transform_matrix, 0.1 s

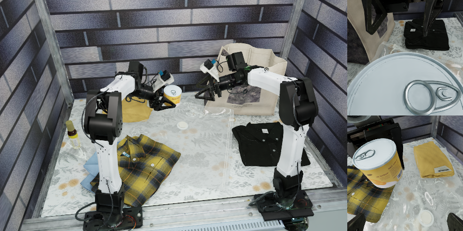R 395 -52 252, 17 91 -38, 96 -23 -13, 93. L 375 63 228, 8 -89 -46, -100 -5 -8, 70. Camera -498 152 874, 76 -9 -64, -11 -99 0
right matrix: 0.204 0.964 0.172 0.395 0.346 -0.235 0.908 -0.052 0.916 -0.126 -0.381 0.252; gripper: 0.093
left matrix: -0.049 -0.995 0.082 0.375 -0.460 -0.050 -0.886 0.063 0.886 -0.081 -0.456 0.228; gripper: 0.070

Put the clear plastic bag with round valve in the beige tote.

right matrix: 0.103 0.990 0.095 0.377 0.407 -0.129 0.904 -0.060 0.908 -0.054 -0.416 0.260
left matrix: -0.037 -0.998 0.052 0.373 -0.485 -0.028 -0.874 0.041 0.874 -0.058 -0.483 0.225; gripper: 0.029
